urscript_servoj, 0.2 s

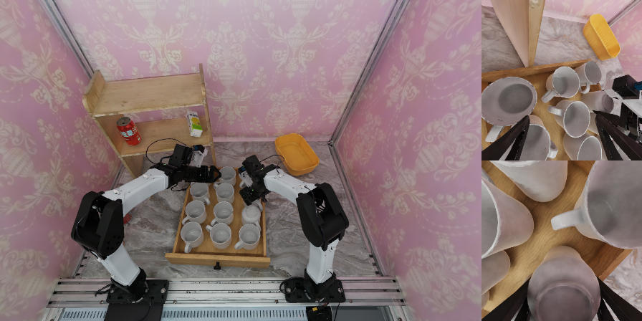R joints 30 107 74 -41 -2 -4, 346 -102 72, 23 16 -96, 56 -83 -1, 73. L joints -23 100 72 -21 19 -18, 402 76 151, 44 -54 -72, -32 -84 43, 94. Camera -125 -55 890, 63 0 -77, 0 -100 -1
servoj([0.5299, 1.8599, 1.2951, -0.7225, -0.0299, -0.0672]) # right
rq_move(59) # right
servoj([-0.3958, 1.7500, 1.2500, -0.3681, 0.3297, -0.3074]) # left
rq_move(1) # left

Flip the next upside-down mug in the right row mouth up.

servoj([0.5397, 1.7866, 1.4117, -0.8769, -0.0274, -0.0675]) # right
rq_move(90) # right
servoj([-0.3758, 1.7085, 1.2179, -0.4015, 0.4225, -0.3773]) # left
rq_move(0) # left
